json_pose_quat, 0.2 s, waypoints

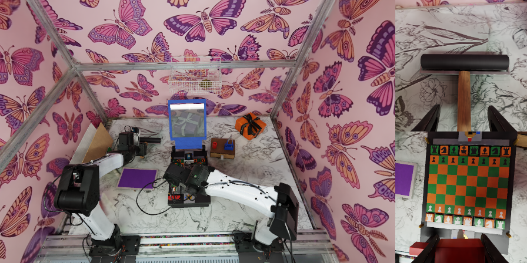R 200 -10 178, 42 11 -90, 9 -99 -8, 47. L 462 269 73, 70 -5 -71, -7 -100 0, 57. Camera -93 -46 888, 63 -1 -78, -2 -100 -1
{"right": {"position": [0.200, -0.010, 0.178], "rotation": [0.048, -0.974, -0.037, -0.217], "gripper": 0.047}, "left": {"position": [0.462, 0.269, 0.073], "rotation": [0.013, 0.924, -0.030, 0.381], "gripper": 0.057}}

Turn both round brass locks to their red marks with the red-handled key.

{"right": {"position": [0.260, -0.006, 0.193], "rotation": [0.107, -0.916, -0.310, -0.232], "gripper": 0.036}, "left": {"rotation": [0.012, 0.924, -0.030, 0.382]}}
